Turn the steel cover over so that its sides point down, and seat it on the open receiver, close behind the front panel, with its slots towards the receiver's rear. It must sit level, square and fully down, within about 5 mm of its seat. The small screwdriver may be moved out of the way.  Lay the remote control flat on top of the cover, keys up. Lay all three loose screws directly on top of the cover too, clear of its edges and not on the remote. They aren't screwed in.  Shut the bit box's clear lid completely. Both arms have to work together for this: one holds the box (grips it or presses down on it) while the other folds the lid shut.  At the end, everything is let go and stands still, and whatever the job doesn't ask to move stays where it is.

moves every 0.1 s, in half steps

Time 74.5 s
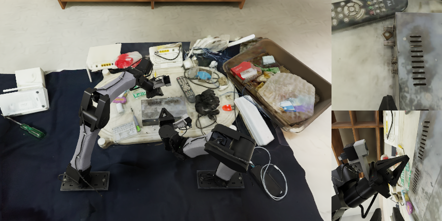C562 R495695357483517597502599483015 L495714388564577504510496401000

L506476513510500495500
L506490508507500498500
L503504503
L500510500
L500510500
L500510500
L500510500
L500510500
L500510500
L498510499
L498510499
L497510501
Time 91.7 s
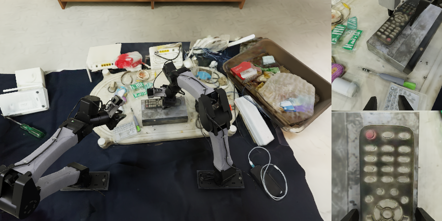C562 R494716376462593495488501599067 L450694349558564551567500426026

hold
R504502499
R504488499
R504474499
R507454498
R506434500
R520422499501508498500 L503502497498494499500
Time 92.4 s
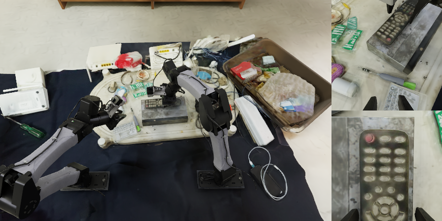C562 R493713377462592495488500599067 L450694349558564551567500426026

R535418491501514498500 L506506494496488499500
R557426484498520499500 L512512491494472500500
R571420485502528501500 L517518489491460501500
R586426486502534501500 L514520490491448501500
R586438486502536501500 L508518496494438500500
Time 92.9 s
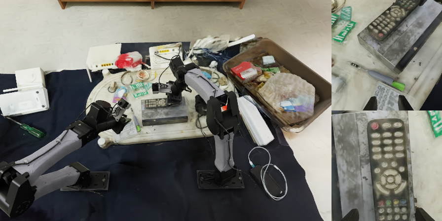C562 R502705374462592498499502600067 L457698345551568552575495434026

R581448488503534503500 L501516503494432500500
R577452491505534504500 L501518504494430500500
R575450497508534503500 L498522506493428502500
R571446502511534504500 L498518506493428502500
R571446504511534504500 L500508506496428501500
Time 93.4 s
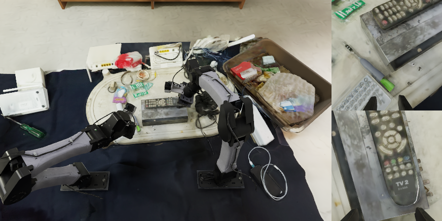C562 R515702371461592502517505598067 L462703341532574559591492460026

R571448502511534504500 L501504504496428501500
R574450501511536504500 L498510499495428502500
R575452499511534504500 L495514496494430504500
R573452498511534504500 L490516492494430506500
R572452500511534504500 L488516492494430506500
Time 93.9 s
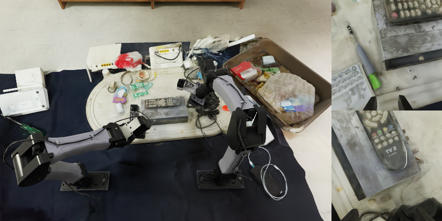C562 R529698369461592511535504594067 L469707340512579560599489495026

R571454498509534503500 L489514488495432509500
R572454496509534503500 L488516485494434511500
R572454496509534503500 L485516482493434513500
R573454492509534503500 L483516481493436513500
R569456491509532505500 L480516480495438515500
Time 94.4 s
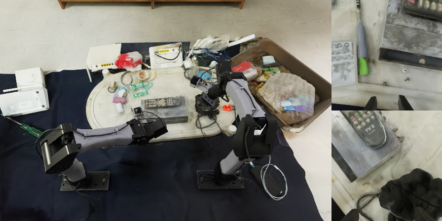C562 R542694369463591520552502585067 L475711338493585553595489531026

R562460488507528505500 L476514479494444517500
R548464490507524505500 L471510481496454518500
R538466488505520504500 L469508480496462518500
R533468486505518504500 L471508479496466518500
R530468487506516502500 L474508478494472517500
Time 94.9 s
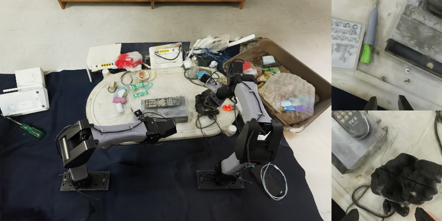C562 R550692369465590526562502579067 L477714337481587546584490554026

R527468484506516502500 L474508478493476519500
R522470487504512501500 L471506479493480519500
R522472487503512503500 L471504481495484520500
R522472487503512503500 L471504481495484520500
R524470485503514503500 L471504481495486520500
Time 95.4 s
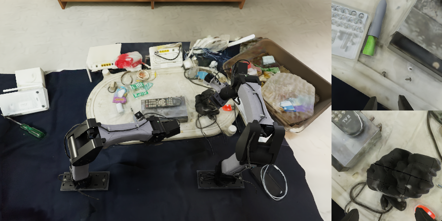C562 R554691369465590528565502576067 L478715335476588541577491563026

R520470486504512501500 L473504482495488520500
R514470486504510501500 L468502482495492520500
R507472486504508501500 L467500484497496520500
R507474486504508501500 L467498486497498520500
R507474486504506501500 L468498489497498520500
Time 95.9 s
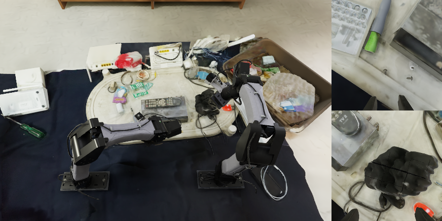C562 R555690369466589529567501574067 L479716334475588539575492566026

R507474486504506501500 L468498489497500520500
R505478487502506501500 L470498489498500518500
R501488490 L473496492499500515500
R500498494 L480496497500500511500
L485496501501500509500
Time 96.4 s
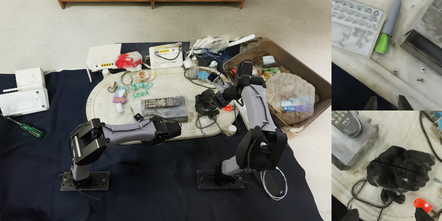C562 R556687367466589531569501573067 L476716333469588537575498566026

L490496503502500505500
L496498505
L501498504
L501498503
hold
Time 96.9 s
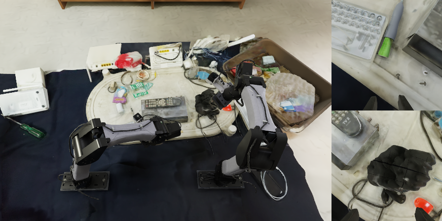C562 R556687366466589531569501572067 L474715333467586538575500566026

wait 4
L501510522494500494500
L499518540488500487500
L502518537488500487500
L507532534488502485500
L514542520488506487500
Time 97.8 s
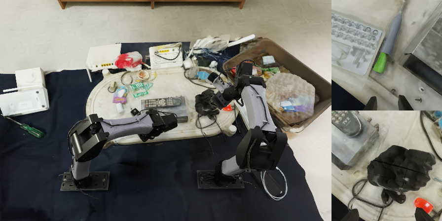C562 R556687366466589531569501572067 L472716339468588535573499568026

L518542509488506487500
L514548503488506492500
L508548501492504493500
L506544500492502493500
L507542498494502494500
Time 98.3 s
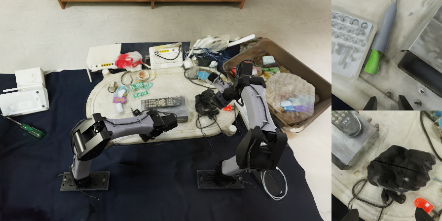C562 R556687366466589531569501572067 L474721340471589534574499567026

L507540498494502494500
L507536498494502494500
L505536498494502494500
L507536498494502494500
L505532498493502495500
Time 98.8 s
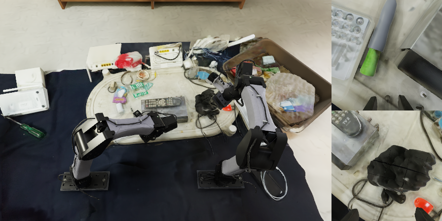C562 R556687366466589531569501572067 L474724340471590534574499567026

L505528498493502495500
L503524497493502495500
L505522498494502494500
L503520497494502494500
L503520497493502495500
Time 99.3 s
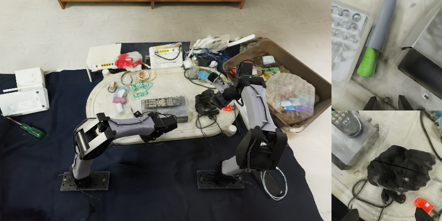C562 R556687366466589531569501572067 L474726340471590533575499567026

L503516499495502496500
L503516497495500496500
L503514497495500496500
L501514496495498496500
L502514494495498496500
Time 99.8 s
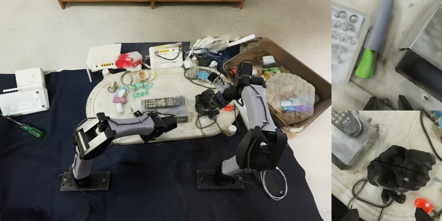C562 R556687366466589531569501572067 L474726340472590533576499565026

L502514494495498496500
L501514496
L502514494
L502514494
L502514494
L502512494
L502514494497498497474
L502512494497498497474
L502510494497500497490
L501508496499500497495
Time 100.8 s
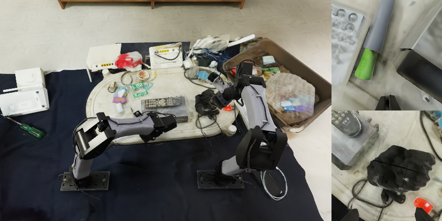C562 R556687367466589531569501572067 L474726340472590533575499566006

L501508496499500497495
L501508496498500499495
L503496492
L504482489
L502456488
L502428488
L500406489
L498386493
L496400494
L491422495
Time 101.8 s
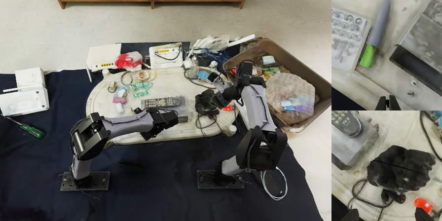C562 R556687367466589531569501572067 L476718340474592530575500566006

L486444493
L487454493
L491454495
L494454498
L496456499
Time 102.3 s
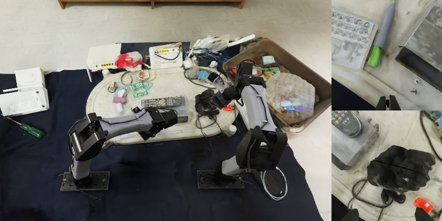C562 R556687367466589531569501572067 L475715339473592530575501566006

L498468499
L496484499
L496498499
hold
L501502504
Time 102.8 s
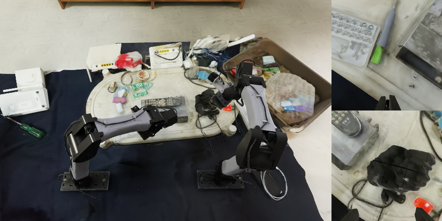C562 R556687367466589531569501572067 L474711338473591530575500566006

L501502504
L501502504
L501504503
L501504503
L502504501
L502504501
L502504501
L506502532
